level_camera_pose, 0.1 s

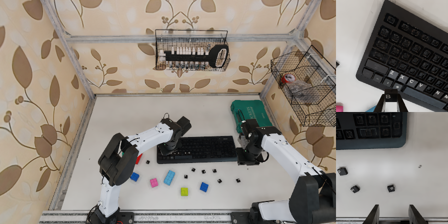R 336 802 342, -1 100 -1, 100 1 -1, 36. L -9 831 424, -9 98 16, 88 1 47, 14. Camera 905, -1 78 63, 100 1 0
R584700335499600499600501499036 L498708356491598516588501547014

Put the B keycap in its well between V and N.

R584700336499600499600501499036 L505711357486598517595508531000
